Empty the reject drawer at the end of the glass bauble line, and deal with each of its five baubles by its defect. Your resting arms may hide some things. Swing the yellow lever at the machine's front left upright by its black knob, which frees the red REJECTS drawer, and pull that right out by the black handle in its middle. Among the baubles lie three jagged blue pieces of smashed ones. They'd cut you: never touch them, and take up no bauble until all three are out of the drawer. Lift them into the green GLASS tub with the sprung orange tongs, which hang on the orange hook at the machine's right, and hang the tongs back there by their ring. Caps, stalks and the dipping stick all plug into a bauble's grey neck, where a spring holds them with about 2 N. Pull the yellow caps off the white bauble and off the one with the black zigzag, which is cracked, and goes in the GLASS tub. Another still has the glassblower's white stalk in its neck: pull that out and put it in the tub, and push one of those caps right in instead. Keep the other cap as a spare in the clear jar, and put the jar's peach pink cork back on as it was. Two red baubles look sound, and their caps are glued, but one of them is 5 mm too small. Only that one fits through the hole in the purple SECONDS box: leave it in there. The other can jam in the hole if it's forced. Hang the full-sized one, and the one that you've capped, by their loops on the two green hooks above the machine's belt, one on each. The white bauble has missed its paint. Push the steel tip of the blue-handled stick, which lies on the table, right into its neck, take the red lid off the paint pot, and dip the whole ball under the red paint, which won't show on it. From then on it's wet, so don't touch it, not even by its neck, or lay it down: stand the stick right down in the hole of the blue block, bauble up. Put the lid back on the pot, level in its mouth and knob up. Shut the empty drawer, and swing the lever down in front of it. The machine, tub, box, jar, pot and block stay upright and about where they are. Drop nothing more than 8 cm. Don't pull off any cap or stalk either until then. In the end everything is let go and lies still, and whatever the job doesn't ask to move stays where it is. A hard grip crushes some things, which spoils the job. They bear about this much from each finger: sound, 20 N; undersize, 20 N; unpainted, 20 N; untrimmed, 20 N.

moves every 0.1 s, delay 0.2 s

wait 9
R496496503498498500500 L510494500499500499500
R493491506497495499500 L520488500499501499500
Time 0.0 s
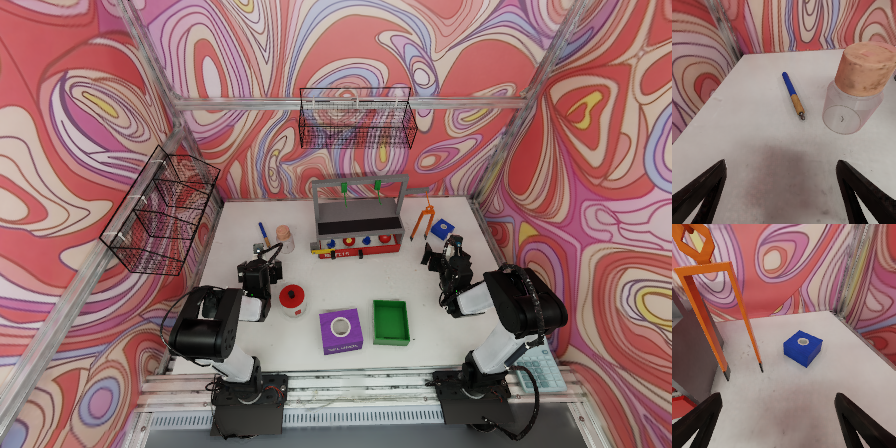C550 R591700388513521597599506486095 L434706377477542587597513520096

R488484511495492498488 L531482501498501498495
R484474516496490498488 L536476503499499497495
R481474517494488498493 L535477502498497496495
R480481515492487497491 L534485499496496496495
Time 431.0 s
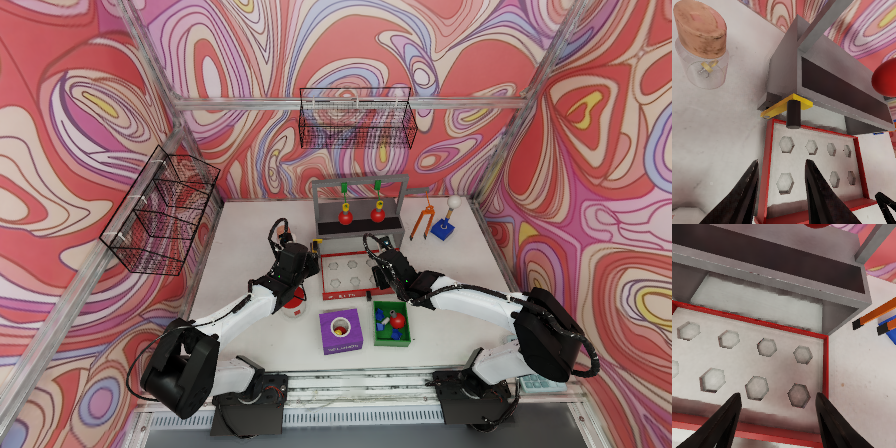C550 R541698365491569571596487524061 L479688371524556579585448512040

R529518470472506499495 L504493507506499500500
R528518469472506499495 L504494506505499500500
R527519469472507499495 L503496505504500500500
R527521469471507499495 L502499503
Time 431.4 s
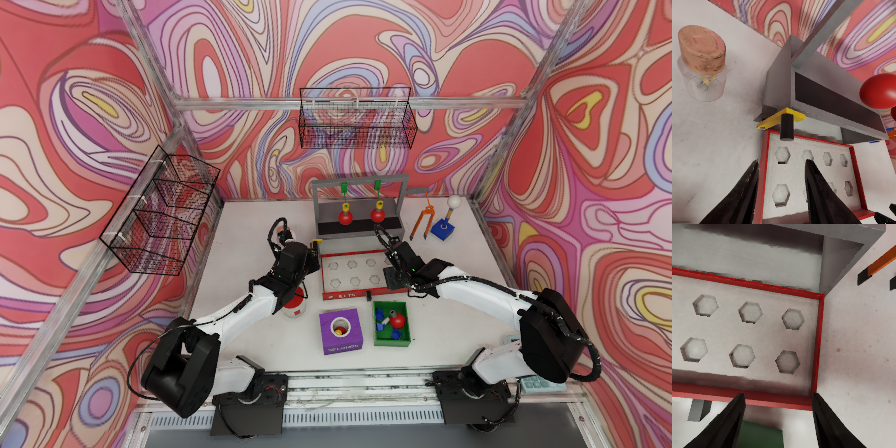C550 R550702359494585552598494520054 L480686373523552582584447510040

R525528471472507499495
R524532473474506499495
R516534480481503499495
R508534487488501499495
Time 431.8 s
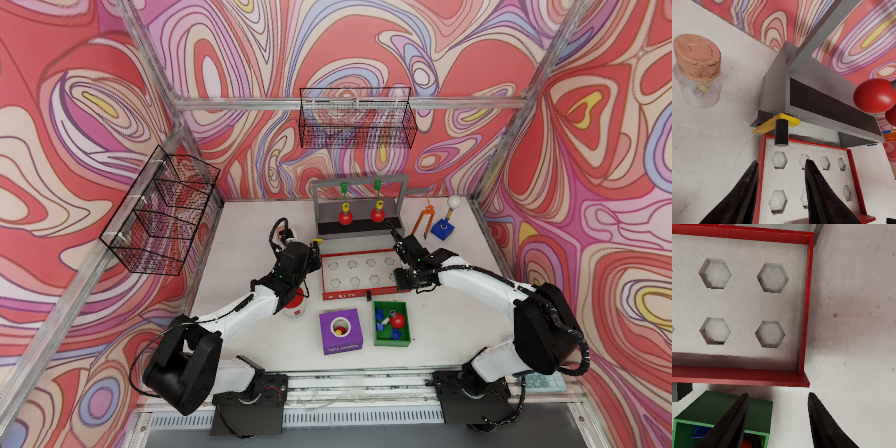C550 R556708355497595532599499512048 L480685374523550584584447509040

R502524500496499499495
R501518509501498499495
R501518518507498499495
R500518524512497499495
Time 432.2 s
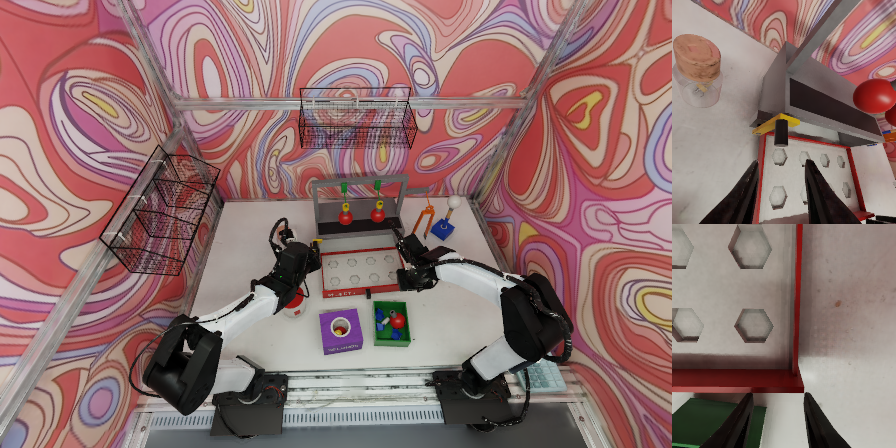C550 R558713357497596528600501508041 L480685374523550584584447509040

R500517530516497498495
R498517533519496498495
R499516536521497498495
R499507543526498498495
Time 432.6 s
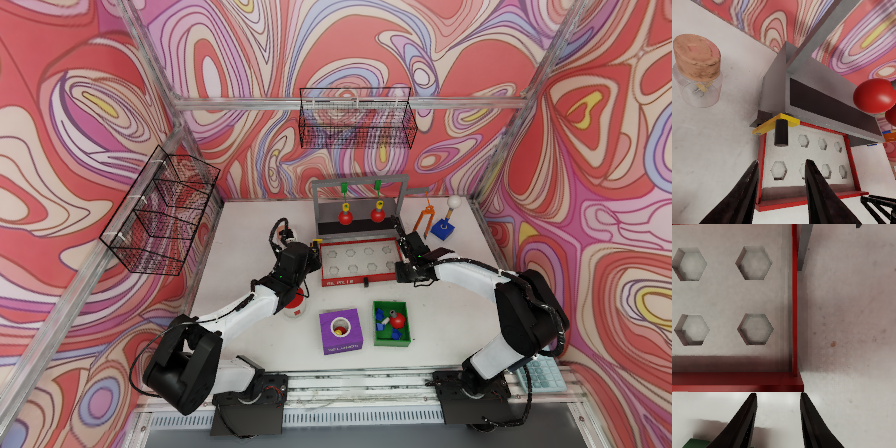C550 R557716367494591542600503508034 L480685374523550584584447509040

R498496552531499499495
R498490555533499500495
R499488544527500500495
R499488538524500499495
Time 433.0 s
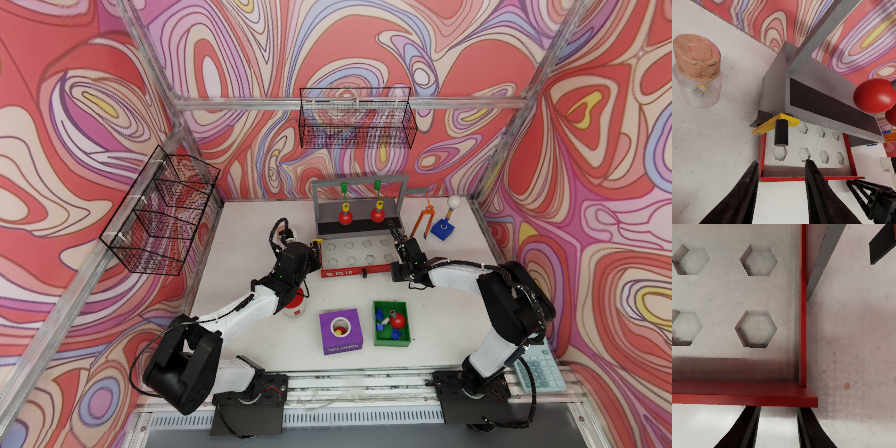C550 R555720378492580559599502510027 L480685374523550584584447509040

R500488532521500499495
R501490529519500499495
R503492524517500498495
R503492518514501498495
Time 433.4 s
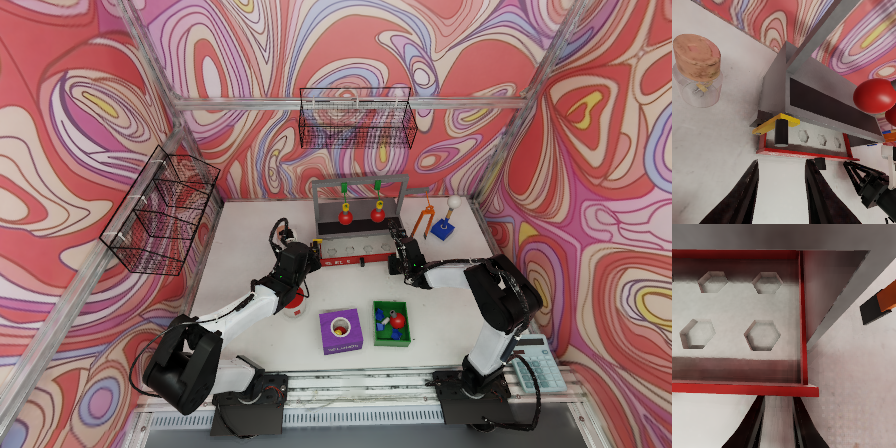C550 R554719388490569571599503511021 L480685374523550584584447509040

R503493514512501498495
R504494512510501498495
R504495511509501497495
R505497510508501497495
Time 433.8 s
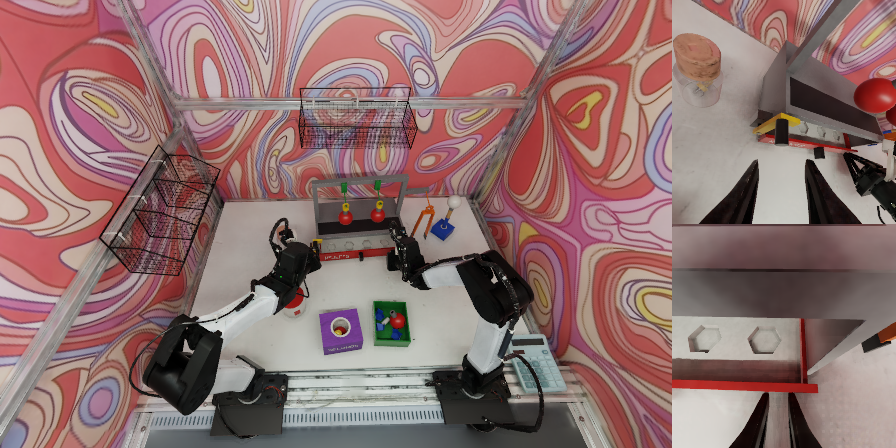C550 R553718394489560579599503512014 L480685373523550583584447509040

R504497511508501497500
R504496510507501497500
R504496507506501497500
R504492507506501498500
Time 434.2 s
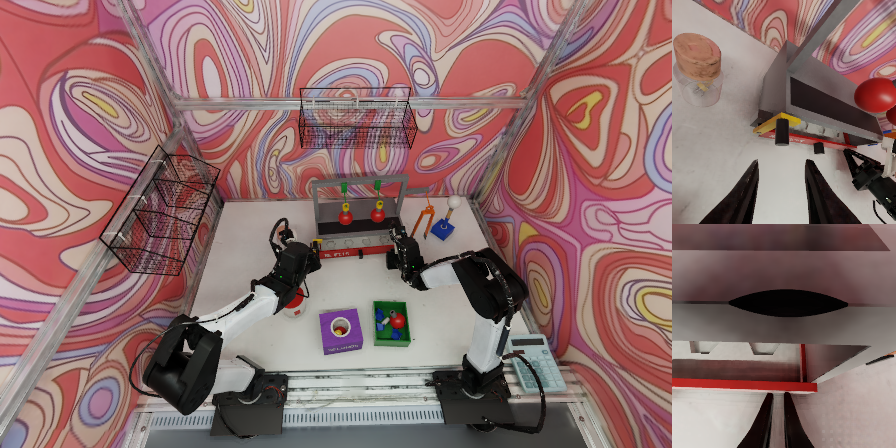C550 R553719396489558581599503512008 L480685373523550583584447509040

R504491507506501498500
R504491507506501498500
R504491507506501498500
R504491507506502499500
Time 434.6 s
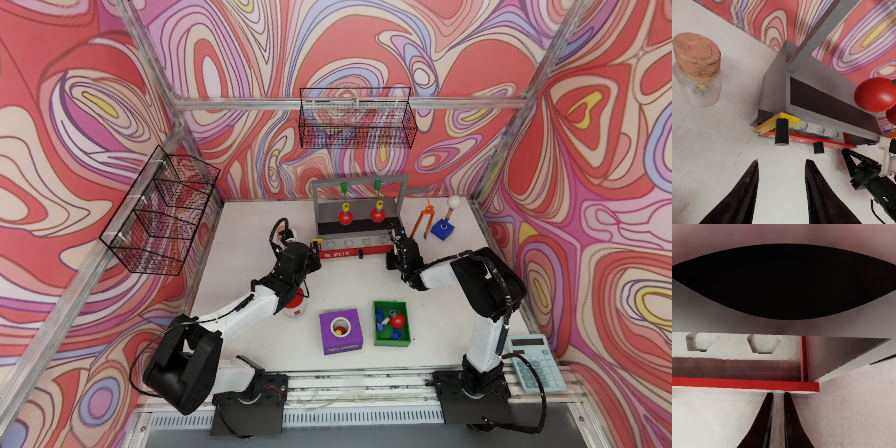C550 R553720396489558581599502512008 L480685373523550583584447509040

R504491507506502499500
R504491507506502499500
R504491507506502499500
R504491507505502499500
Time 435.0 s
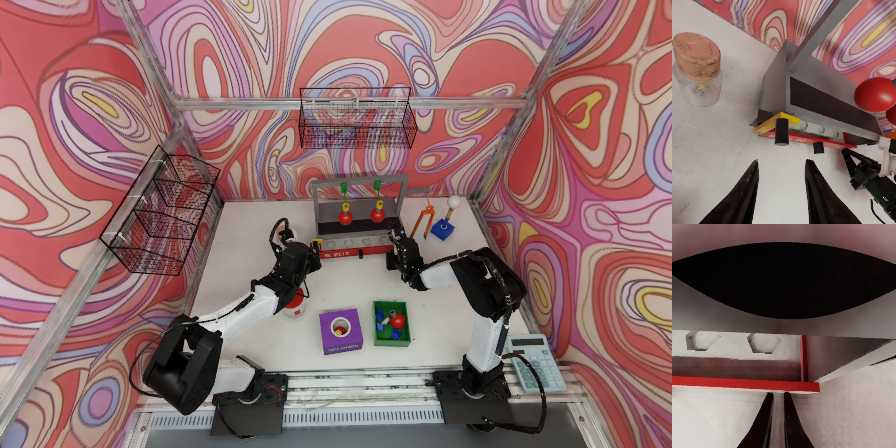C550 R553720396489558581599501513008 L480685373523550583584447509040

R504491507505502500500
R504491507505502500500
R504491507505502500500
R505486498505502500500
R505480489505502500500
R511471475505503500500
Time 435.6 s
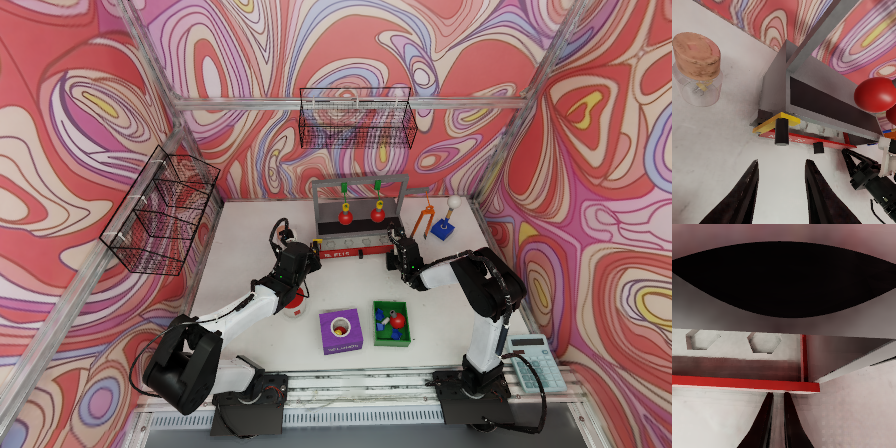C550 R553720396489557581599501513008 L480685373523550583584447509040

R514463462503502500500
R522461455501501500524
R528466452498500499524
R534476449494499497532
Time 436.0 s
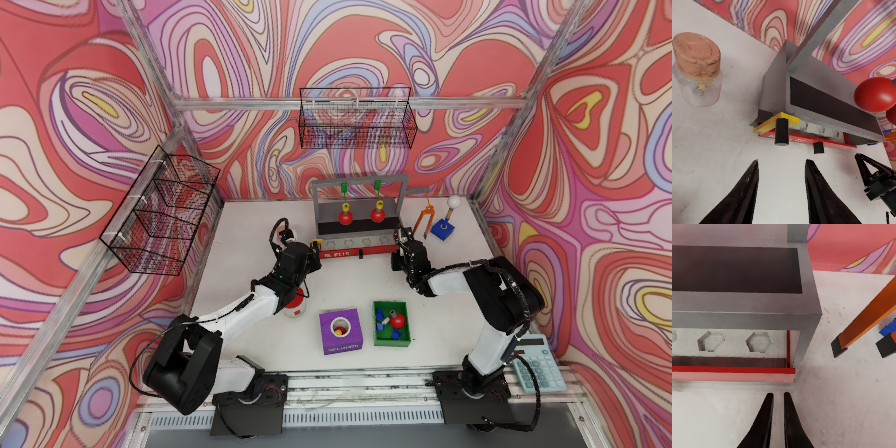C550 R557710391491550586599501510013 L480685373523550583584447509040

R536484448491498496520
R529495454489497496519
R519505459488496496509
R508519469486495496505
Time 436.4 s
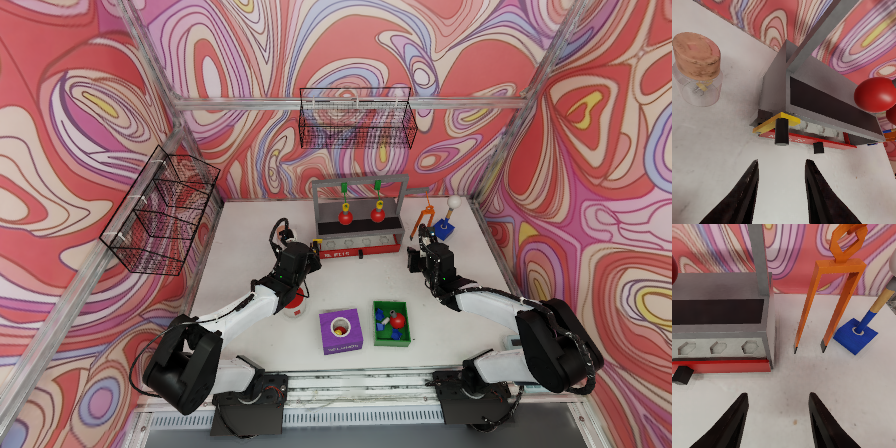C550 R568692380493543590600502506052 L480685373523550583584447509040

R501527475486495497500
R498527481488495497500
R497523483490496498500
R498520485491496499500
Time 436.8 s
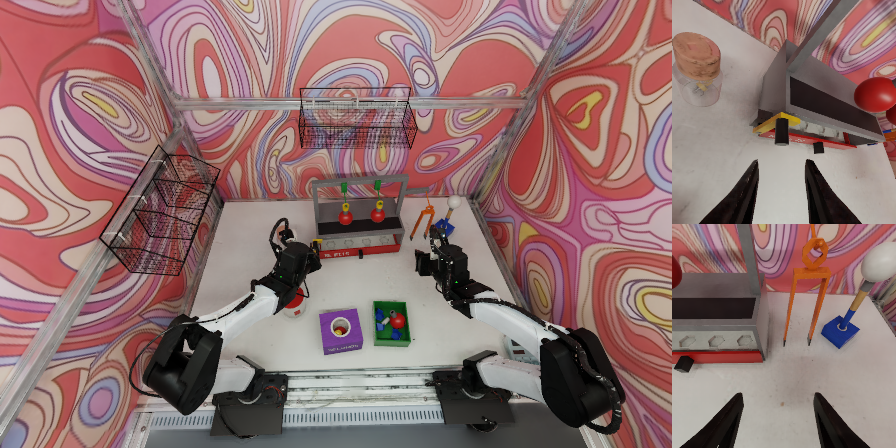C550 R572690375494546588600500507059 L480685373523550583584447509040

R498518486492496499500
R498515487493497499500
R499509491496498499500
R499504495
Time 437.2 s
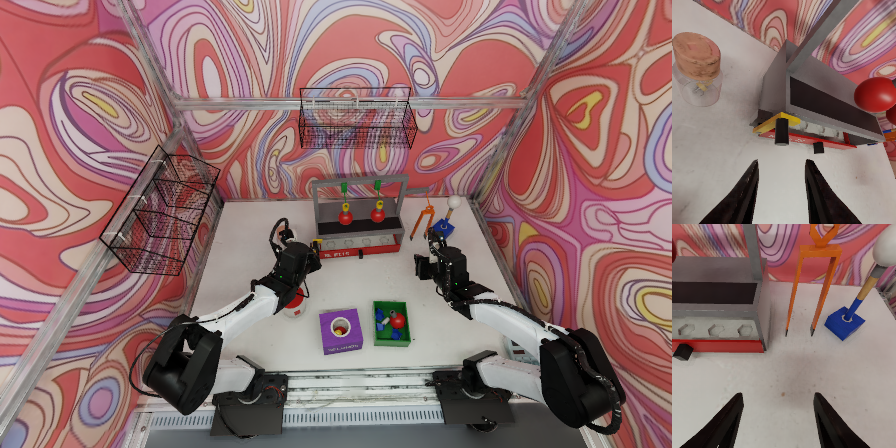C550 R572694372492552585600500510059 L480685373523550583584447509040

R499502498
hold
hold
hold
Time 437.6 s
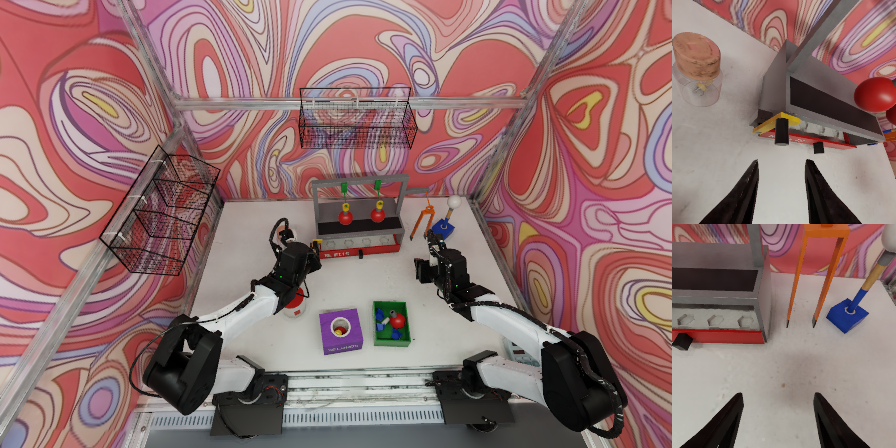C550 R572695371492554584599500510059 L480685373523550583584447509040

L501503508
L503506516500500501500
L506508524
L508502530503500500500
L508492533506499498500
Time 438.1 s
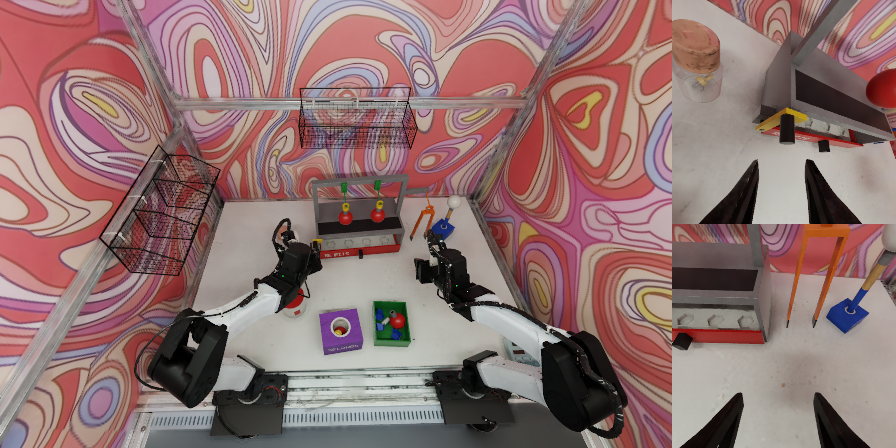C550 R572696371492554584599500510059 L481692375522556580586450511040

L506488532507499498500
L503485524507499498500
L501483517506500498500
L500483513506500498500
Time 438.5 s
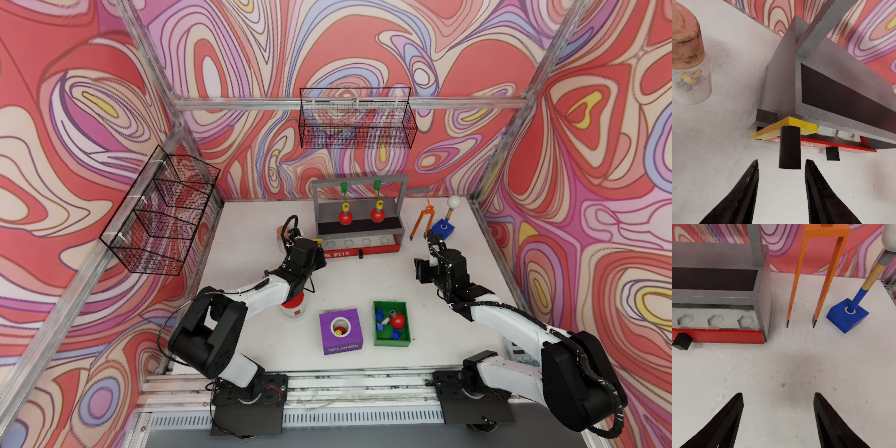C550 R572696371492554584599500510059 L483695380521556580586450512040

L500483512506500498500
L499483511506499498495
L499484511505499499495
L499487509504499499495
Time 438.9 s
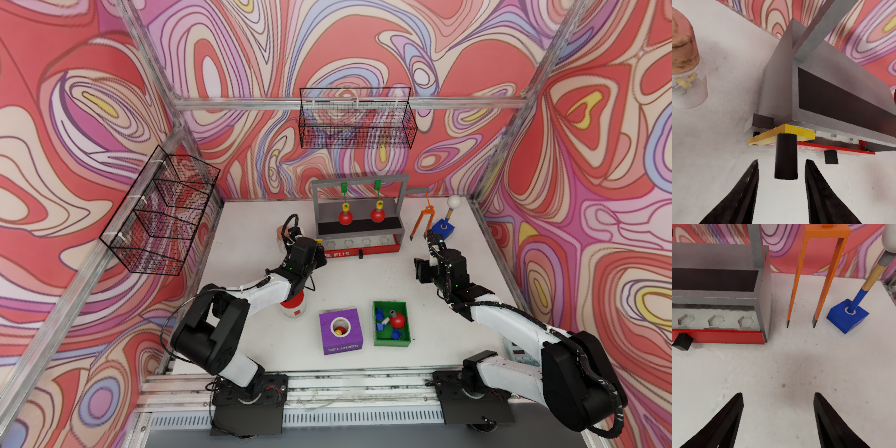C550 R572695371491553584599500510059 L483694382522554581586449510039

L500491506503500499495
L499497502501500500495
L499501500500500500495
L500501499500500500495
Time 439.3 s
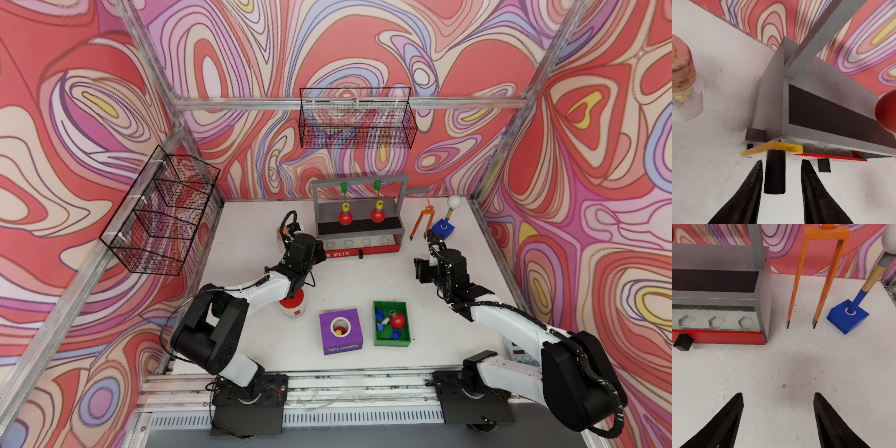C550 R572695371491553584599500510059 L483691384522551583585448509032

L500501499500500500495
L500502499499500500495
L500502499499500500495
L500502499499500500495
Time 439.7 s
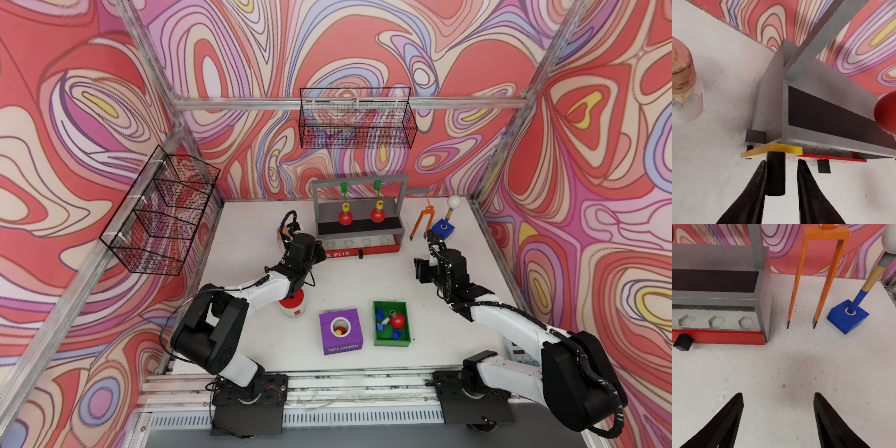C550 R572695371491553584599500510059 L483691384522551583585448509026

L501501499500500500495
L501501499500500500495
L501501499500500500495
L501500499500500500495
